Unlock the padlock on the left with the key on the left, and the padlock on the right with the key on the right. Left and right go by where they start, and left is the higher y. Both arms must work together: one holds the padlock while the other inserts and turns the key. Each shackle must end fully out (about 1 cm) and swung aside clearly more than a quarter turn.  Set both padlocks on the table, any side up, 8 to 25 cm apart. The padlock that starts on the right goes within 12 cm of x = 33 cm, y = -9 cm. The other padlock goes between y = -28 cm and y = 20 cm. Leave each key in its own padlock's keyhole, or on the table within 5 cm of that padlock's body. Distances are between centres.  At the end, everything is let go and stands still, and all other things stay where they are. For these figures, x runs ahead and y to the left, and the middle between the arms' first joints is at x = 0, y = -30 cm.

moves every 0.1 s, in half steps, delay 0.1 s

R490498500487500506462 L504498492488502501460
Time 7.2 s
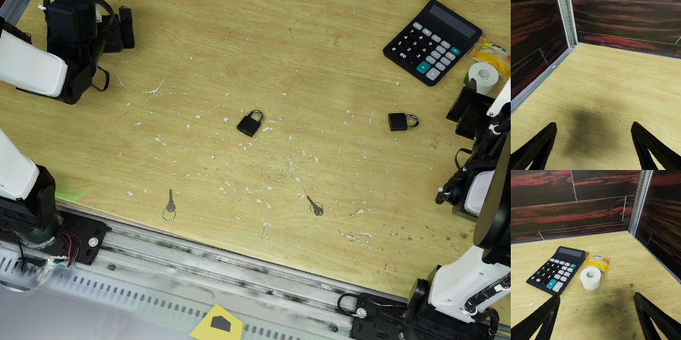C564 R599691379534528590593506463090 L429695426494542591600503505090

R483496500475502510462 L507494483476502500460
R438492502457504518480 L525488446458504500465
R398488508446506523500 L541478413447506498485
R367512498438508526500 L552496379443506498492
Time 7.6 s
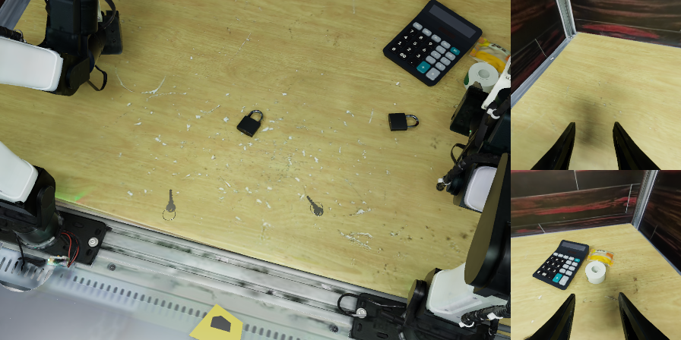C564 R592689381530539587593507464053 L431694422496552585600503502041

R366544476431516526500 L543524355436502503500
R376562462430522522500 L532544343435498509500
R380556461435524519500 L525542344441494510500
R384544466443524513500 L521526349449490511500
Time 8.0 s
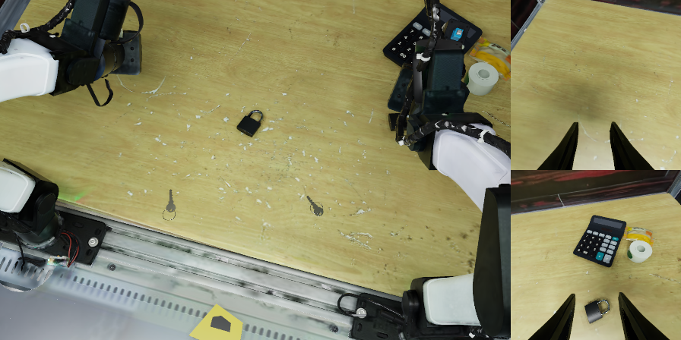C564 R565691383520565573594509467053 L444695402504573568600501492037

R383534469448524512500 L520516354455488509500
R380528471451524510500 L519512360458486510500
R380526474454522510500 L516510362460486509500
R378526475452522509500 L517512364461484510500
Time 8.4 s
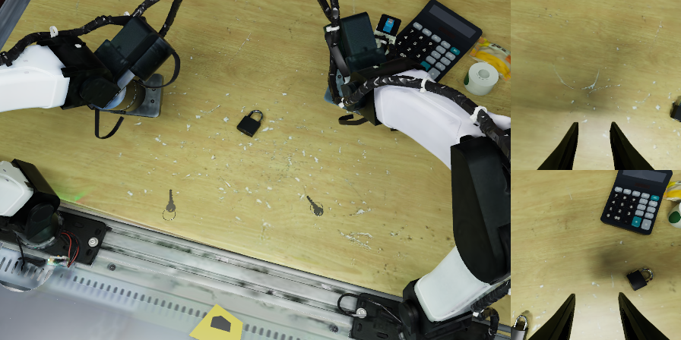C564 R540696382515583554592507462053 L453698380505587550599501487037

R378528473451520510500 L517516364458486510500
R373530472446518513500 L520520361452486512500
R371532466441514517500 L520520361449486511500
R388532461437512517500 L519520377446488511500
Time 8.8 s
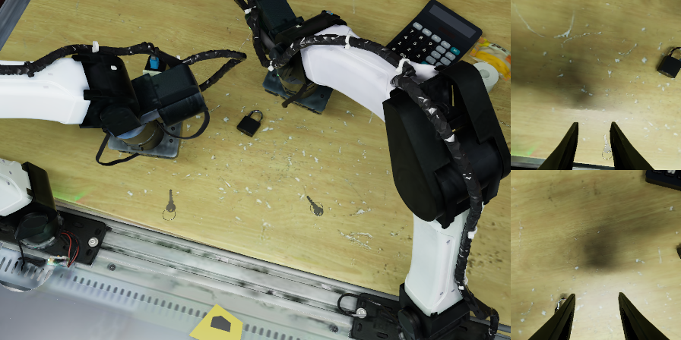C564 R517700384511593535590506456053 L461700359504595531599501486037

R404532457434512517500 L514520390444490510500
R442526452440510512500 L501516421454492510500
R470522450449508507500 L494512443461494510500
R496512449462504502500 L488504465474496508500
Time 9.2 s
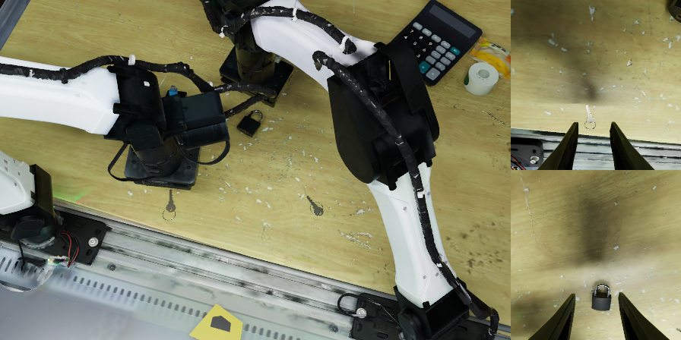C564 R500705385501599512587505451053 L467704344503600508599498488037

R506502459474502498500 L485500479484498509500
R510498469482502495500 L484496487491498509500
R508498477487502495500 L483496493494498509500
R508498480489502495500 L482496495497498509500
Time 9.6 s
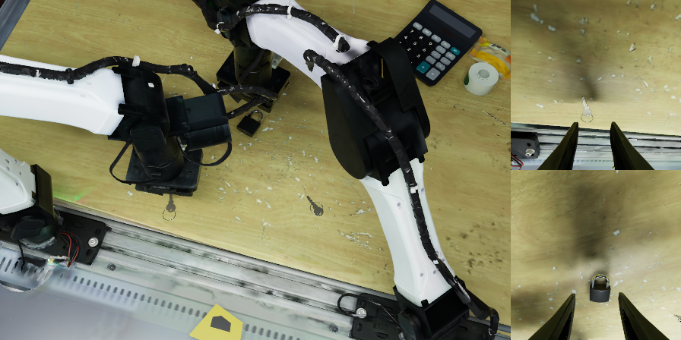C564 R499706381499600503587502450053 L467705341503600501599497488037

R507500483489502495500 L482496495497498509500
R510502483489502495500 L483496497497498509500
R510502483491502494500 L483496497497498509500
R510502483491500494500 L482496498497498509500
R510502483491500494500 L482496498497498509500
R510502483491500494500 L482496498497498509500
R510502483491500494500 L482496498497498509500
R510502483491500494500 L482496498498498511500
R511502485491502494500 L483496497499498508500
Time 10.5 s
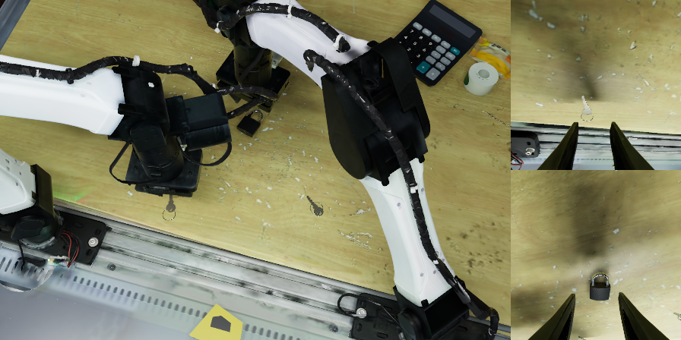C564 R498706381499600502587502450053 L467705341502600500599498488037

R511502485491502494500 L487498499499498508500
R510500486492502496500 L487498499499498506500
R506500488492500496500 L489498498
R506500488492500496500 L490498500
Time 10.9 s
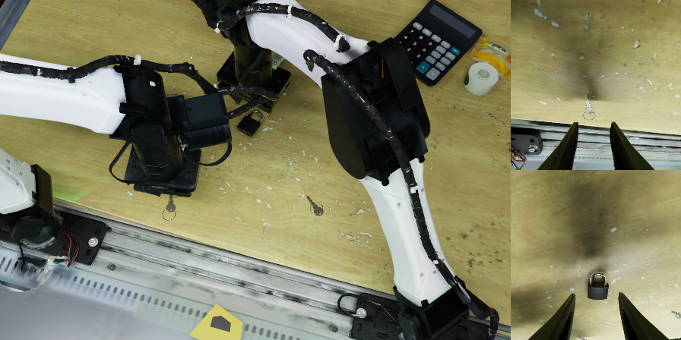C564 R499706380499600501587501450053 L466705341501600500599499488037

R506500488493500497500 L490498500
R506502491493500497500 L490498500
R506502491495500496500 L490498500
R505502489495500496500 L490498500
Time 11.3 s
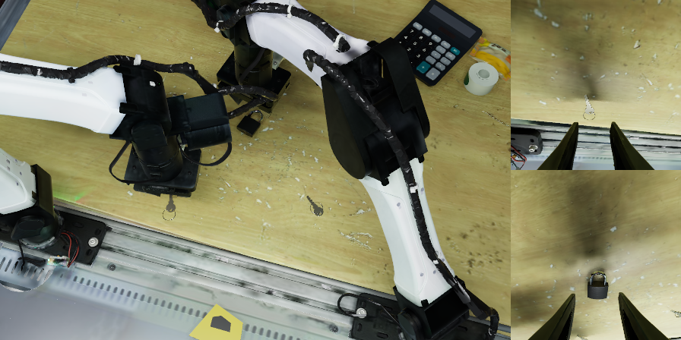C564 R499705380499600501587501450053 L466705340501600500599499488037

R505502489495500496500 L492498499
R506502491495500496500 L494498499
R508502490495500496500
R508502490495500496500
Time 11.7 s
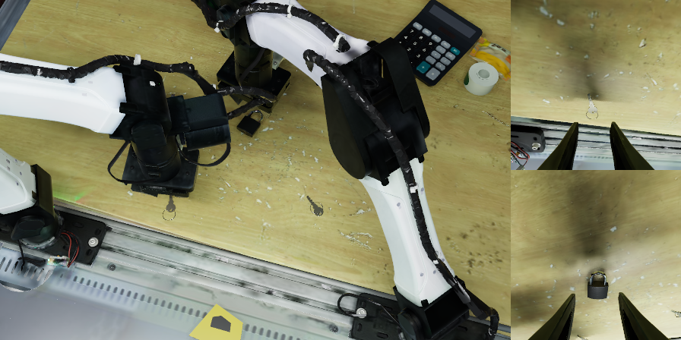C564 R499705380499600501587501450053 L465705340499600499599501488037

R509502491495500496500
R508502490495500496500
R500508483495502496500 L500506500
R493516476495504496500 L499514496500500497500
R487522470495508496500 L498520494502500496500
R483528465495508496500 L497528492501500494500
R488532472495506496500 L497536492
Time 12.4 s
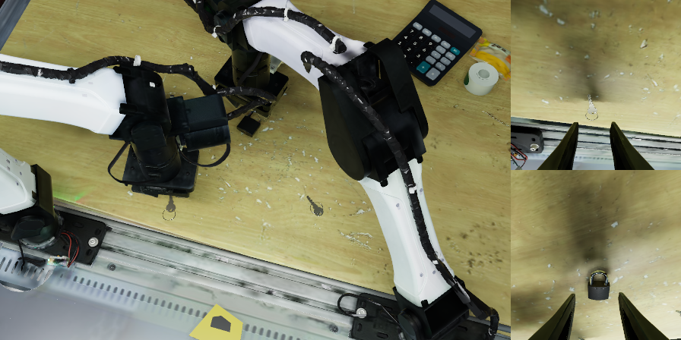C564 R497707379499600500586501448053 L465706340499600499599501490037

R496536481495504496500 L499538496
R502532489496504498500 L504536495
R505532489495502496500 L502534496
R505530487495502496500 L502528496
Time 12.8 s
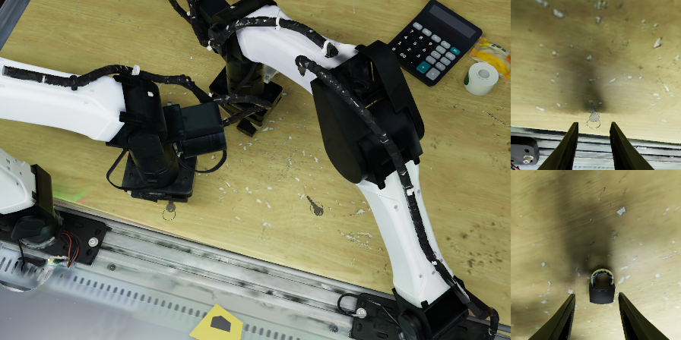C564 R496711377499600501585501447053 L465710340501600499600499491037

R505526487495502496500 L499524496
R507520485494500495500 L499520496
R507514485494500495500 L497518495
R507514485494500495500 L494516495
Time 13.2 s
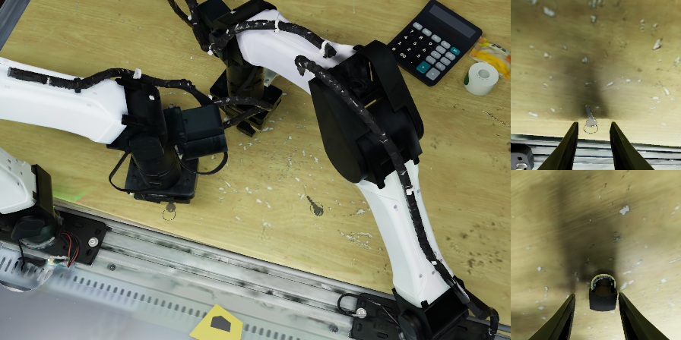C564 R495712377499600501584502446053 L465711340502600500600498491037

R507514485494500495500 L493516493
R507514485494500495500 L491516494
R507514485492500496500 L491516494
R509514484492500496500 L491516494
R509512484494500495500 L493514493
R507510485494500495500 L493514493
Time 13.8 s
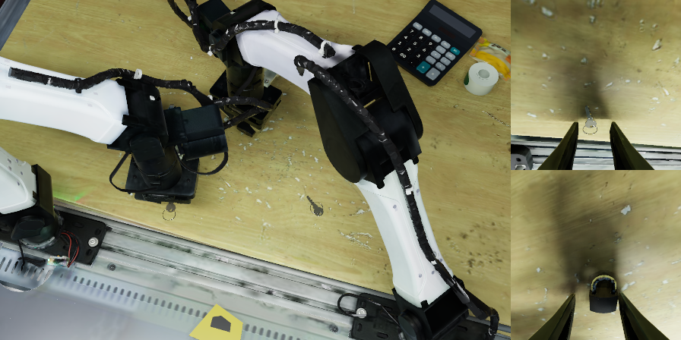C564 R495713377499600501584501446053 L466711340503600500600497491037

R507508485494500495500 L494512495
R507508485494500495500 L495510496
R508508487494500495500 L495510496
R508508487494500495500 L495510496
R507508485495500496500 L495510496
R506506488495500496500 L495510496
R506506488495500496500 L495510496
R506506488495500496500 L495510496
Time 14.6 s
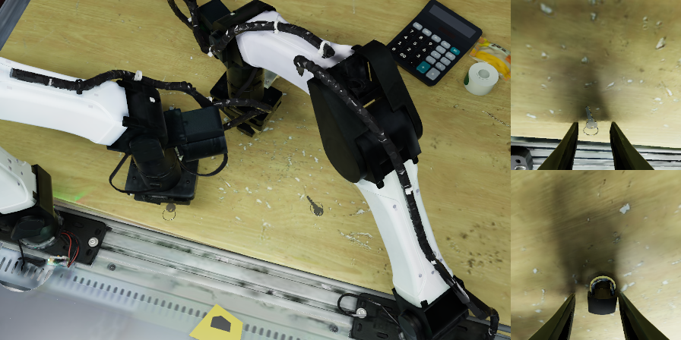C564 R496713377499600501584501446053 L465712340502600500600498490037

R506506488495500496500 L495508496
R506506488495500496500 L498504497
R506506488495500496500
R506506488495500496500
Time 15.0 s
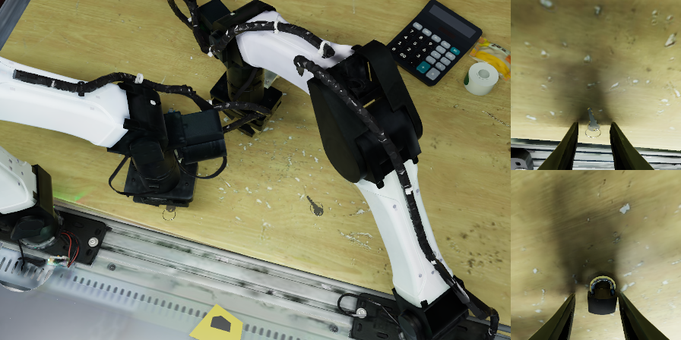C564 R496713377499600501584501446053 L465713340501600500599499490037

R506506488495500496500
R505506489495500496500 L500502497
R505508489 L499502496501504502500
R503506493 L499506496
R501504494 L499508498501502504500
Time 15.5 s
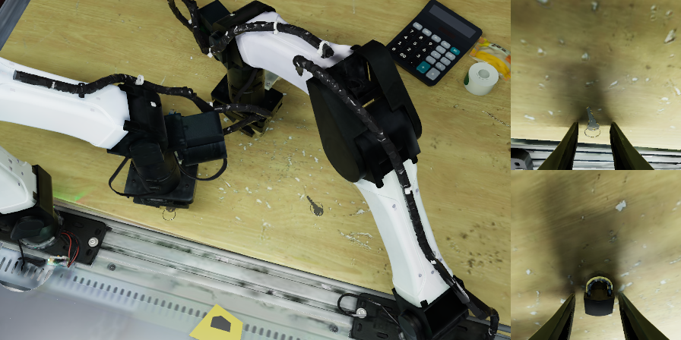C564 R496714376500600499584499446053 L465713339501600500599499489037

R501502494 L498508501
R501502494 L498508501499500506500
R501502494 L498506501
R501502494 L497508502499500506500
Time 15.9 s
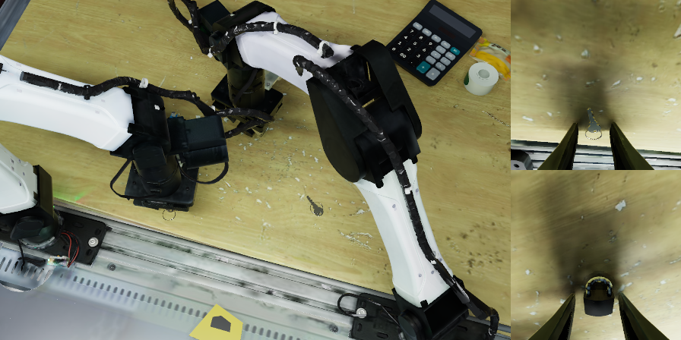C564 R496714376500600499584499446053 L464714339500600499599500488037

R499502496 L498506501
R501502494 L500504503500500503500
R501502494499500498460 L500504503501500502477
R501502494499500498460 L500504503501500502477
R502502496499500498467 L496504501501500504487
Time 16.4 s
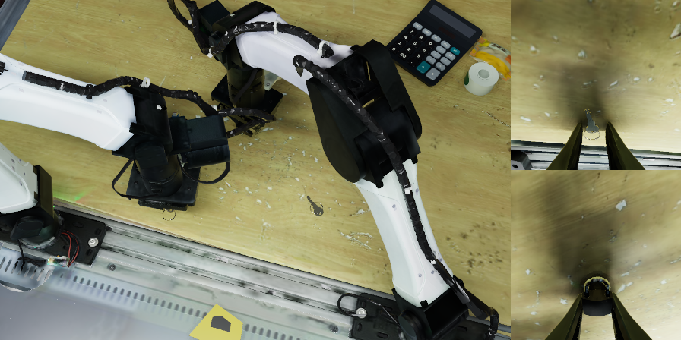C564 R496714376500600499584499446033 L465714339500600499599500488021

R502504496499500498469 L494504502
R502502496499500498469 L494504502
R502502496499500498469 L494504502
R502502496 L494504502501500504486
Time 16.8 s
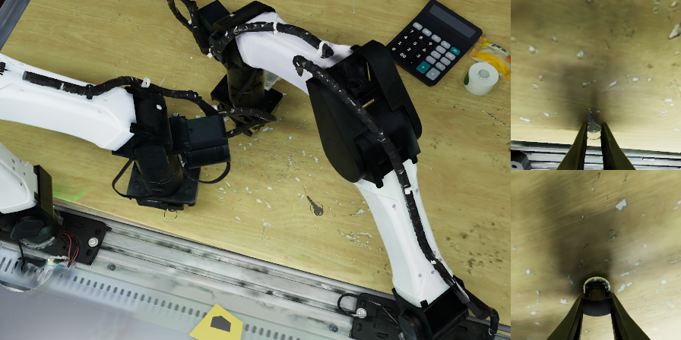C564 R496714376500600499584499446032 L465714339500600499599500488015

R502502496 L494504502501500504486
R502502496 L494504502501500504487
R502502496 L494504502501500504487
R502502496 L494504502501500504487
R504476495 L497480502
R505448494 L500456503
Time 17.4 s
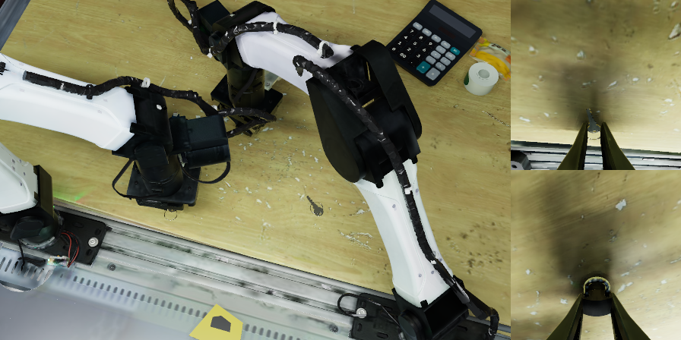C564 R496714376500600499584499446032 L465714339500600499599500488014

R509420491508496521490 L513426505499504481490
R506392498523492547490 L530404508496506456490
R502368503536488572490 L543390509494512431490
R494350523549488588490 L552390512491514421490
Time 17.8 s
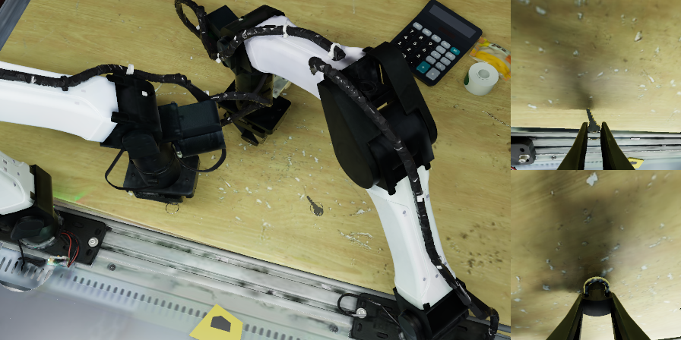C564 R500710369495600495585502447032 L468705339511599498599488487014

R486354536555486596490 L561400511490518419490
R481364535556484595490 L572404508491522414490
R476370529555480596490 L586400511492524408490
R475364527559480598490 L594392512495526401490
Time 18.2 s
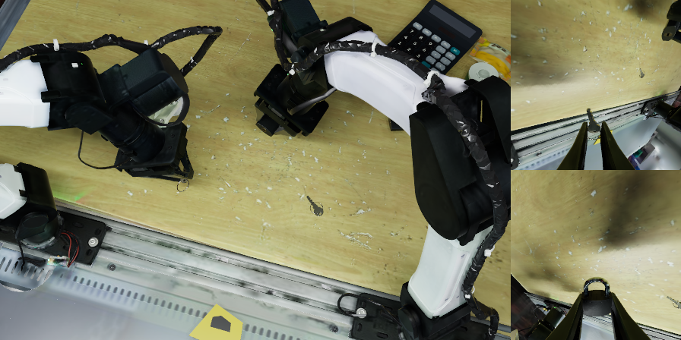C564 R505696367458590510576541450032 L474692342547588493587453487014

R477358526564478599490 L601388515497526397490
R477352523567478600490 L605382517500526392490
R474350523570478600490 L600380521503526388490
R474350518573478601490 L596374526505524384490
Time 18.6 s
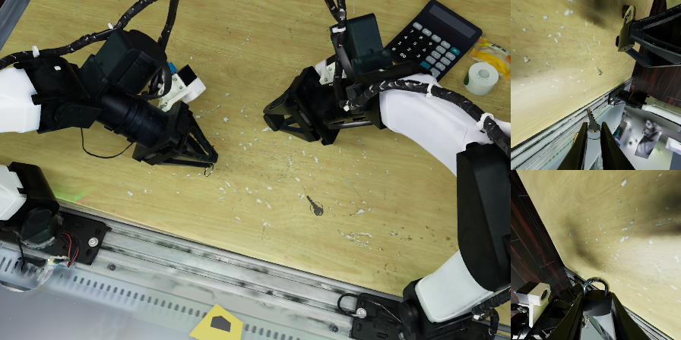C564 R506688365426564522552575459032 L485684345577562484561422488014

R474356516571480592490 L584380527507522391490
R478358513572480586490 L572380526509520394490
R481364511568482572490 L557382526514516408490
R486384508562484561490 L544388525516512418490
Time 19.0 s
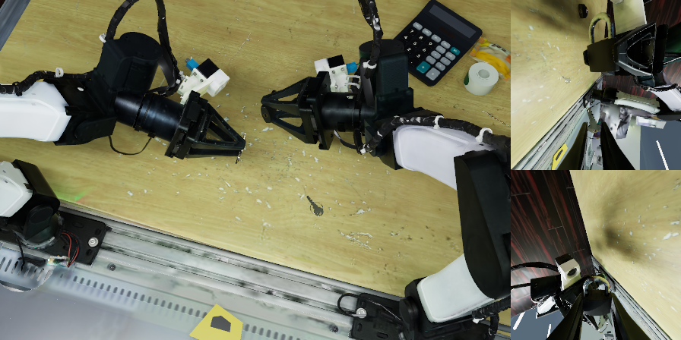C564 R503681366409531528523593472032 L495681348592531477530405493014

R492398503554488545490 L527396518519510433490
R497402500550490533490 L514402510521508446490
R501406502546494524490 L502408503523506457490
R502416503542496515490 L500428503520504469490
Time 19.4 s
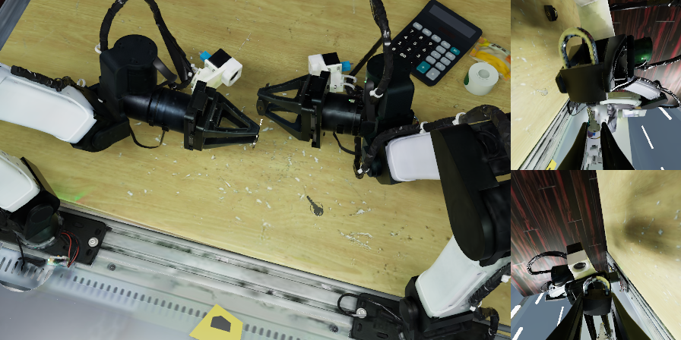C564 R501677366404511527506598480032 L500675351596511475509401493014

R504436502534496510490 L498448504516502477490
R507446503530498508490 L498456504513502481490
R507448503530498508490 L498458504515500482490
R505450504529498507490 L498462504513500484490
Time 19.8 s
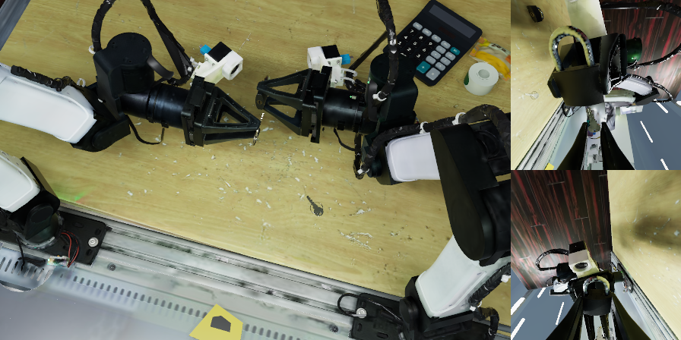C564 R501674366404507527503599484032 L500672350596507474504401491014

R505454504528498505490 L498462504513500484490
R506456505528498505490 L498462504513500484490
R506456505528500505490 L498462504513500484490
R506456505528500505490 L498464504514500485490
R506456505528500505490 L498464504514500485490
R506456505528500505490 L498464504516500484490
R506456505528500505490 L498464504516500484490
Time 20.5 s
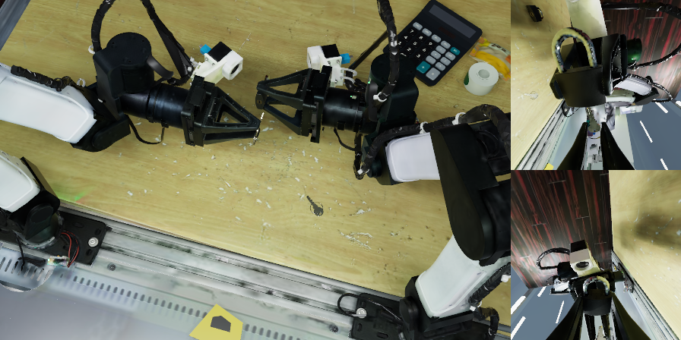C564 R501673366404507526503599485032 L500672350596507474504401491014

R506458505528500505490 L498464504514500485490
R505462504525500504490 L498464504514500485490
R502468503519500503490 L498464504514500485490
R501472502516498501490 L498464504514500485490
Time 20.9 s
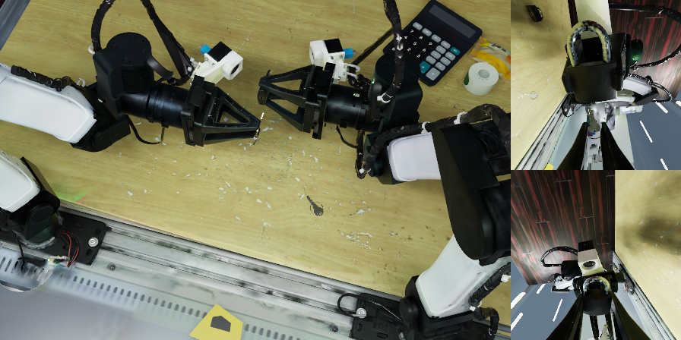C564 R502671367404504527501599490032 L500672350596507474504401491014

R500474503514500502490 L498464504514500485490
R500476503514500502490 L498464504514500485490
R500476503514500502490 L498468504512500486490
R500476503513500501490 L500476503509500489490
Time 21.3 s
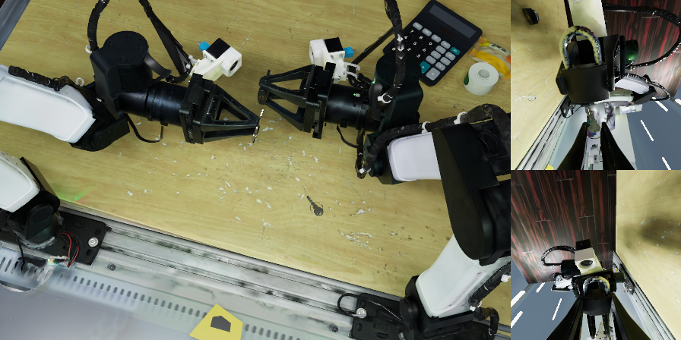C564 R502671366404504526501600491032 L500670351596504474501401488014

R500476503513500501490 L501486502505500494490
R501476504511500502490 L501492502
R500476503511500502490 L501496502
R500476503511500502490 L501496502
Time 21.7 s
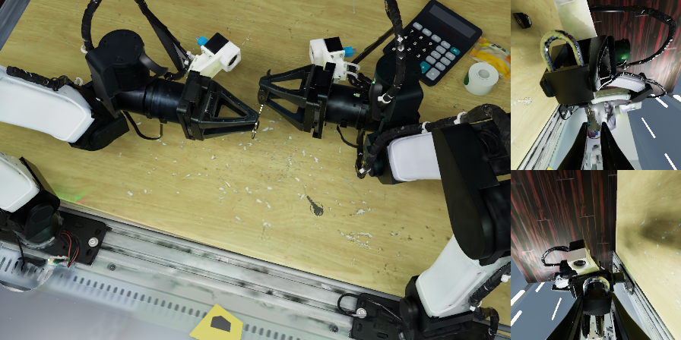C564 R502671366404503526501600492032 L500668351597502474498401486014

R501476504511500502490 L499496506503506498490
R501476504511500502490 L495496511505510497490
R501478504511500502490 L495494513505514497490
R501476504511500502490 L496496512506516498490
R501476504511500502490 L500494507506514498490
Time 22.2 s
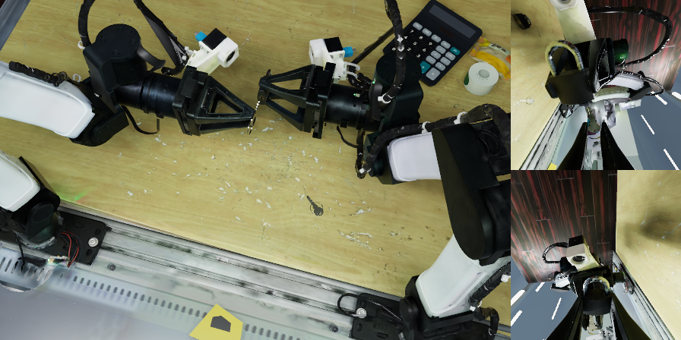C564 R502671366403503526501600492032 L498667353596501471497401485014

R501476504511500502490 L501496502504510499490
R501476504511502502490 L504502499500508500490
R501476504511502502490 L506504501
R501478504511502502490 L506504505
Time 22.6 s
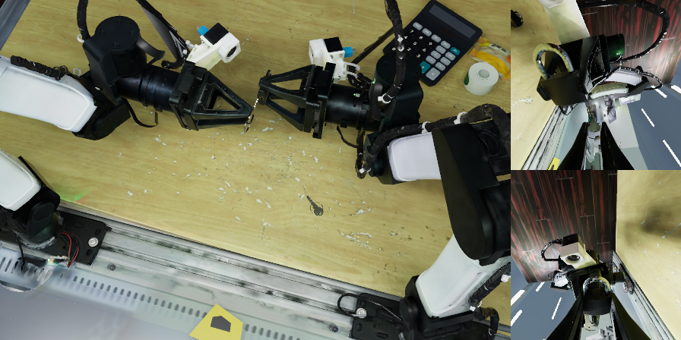C564 R502671366403503526501600492032 L498666353594501466494402482014

R501478504511502502490 L506502505
R501478504511502502490 L507502507
R501478504511502502490 L507502507
R501478504511502502490 L507502507
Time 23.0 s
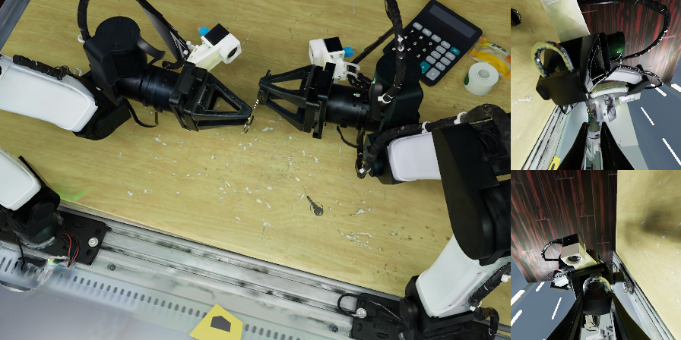C564 R502670366403503526501600492032 L498666352594500465494402482014

R501478504511502502490 L507502507
R501482504508500501490 L507502507
R501486504506500501490 L507502507
R501490504 L506502505
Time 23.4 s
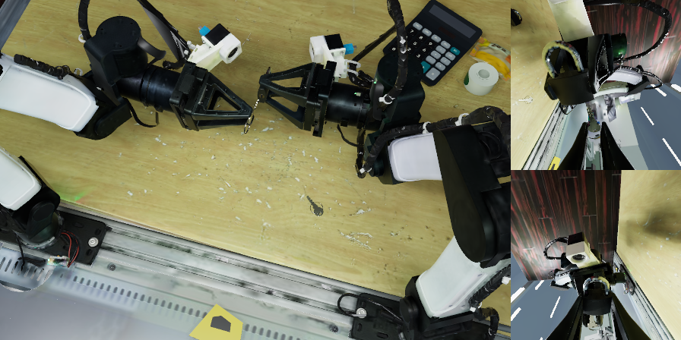C564 R502669366403502526501600495032 L498667353594500465494402482014

R501492504 L503502505
R500492503
R500492503
R500492503
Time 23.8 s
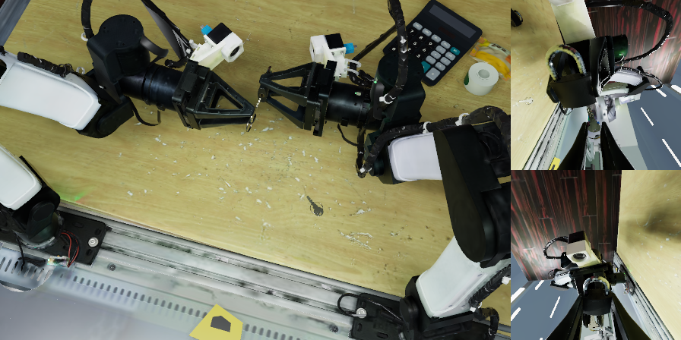C564 R502669366403502526501600495032 L498667353594501465494402483014

R500492503
R500492503
R500492503
R500494503
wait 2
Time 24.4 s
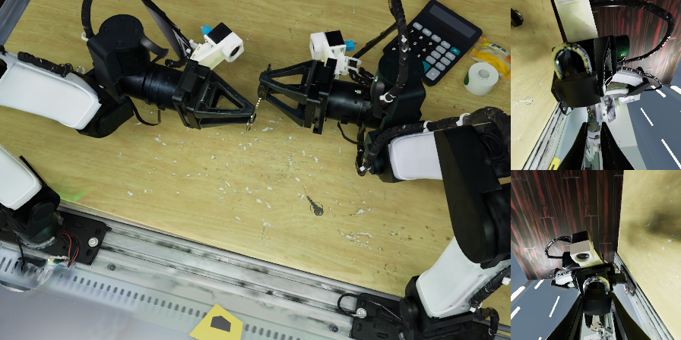C564 R502668367403501526500600496032 L499667353594501465494402483014

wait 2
L502500503500496500490
L504500509500492500490
L505500514500490500490
L506500515500488500490
L505500518500486500490
L507500520500486500490
